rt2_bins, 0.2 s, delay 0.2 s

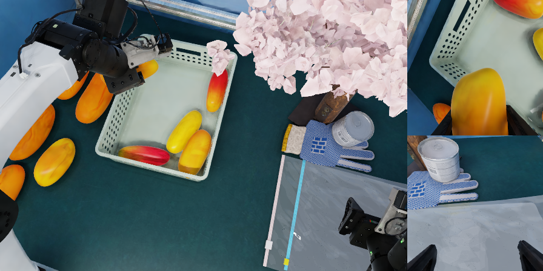R 371 -309 59, 81 1 -59, 1 -100 -1, 92. L 481 274 159, 43 -3 -90, -72 -61 -32, 54. Camera 161 6 762, 35 11 -93, 31 -95 0

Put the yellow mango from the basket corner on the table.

0 128 128 128 128 128 128 0 108 132 129 127 127 121 217
